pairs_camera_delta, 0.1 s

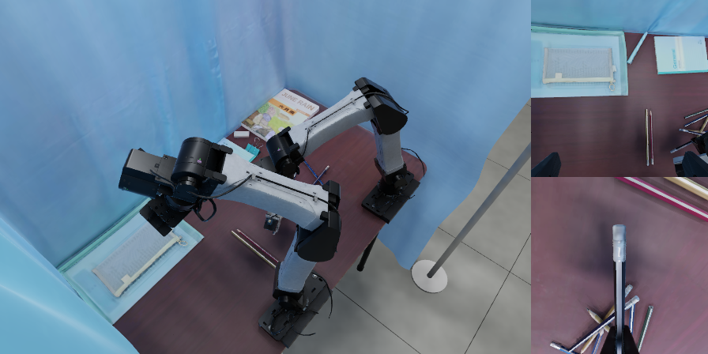R 48 86 1089, 4 58 81, -94 -25 23, 6. L -181 51 802, -29 18 94, 66 -68 33, 95. Camera 1005, -1 -60 -80

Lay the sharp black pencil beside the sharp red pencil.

R: position x=-24 y=+29 z=-17 rotation rx=-1.3 ry=-19.8 rz=-24.4 grip=-6 | L: position x=+0 y=+0 z=+0 rotation rx=-0.1 ry=+0.0 rz=+0.0 grip=+1
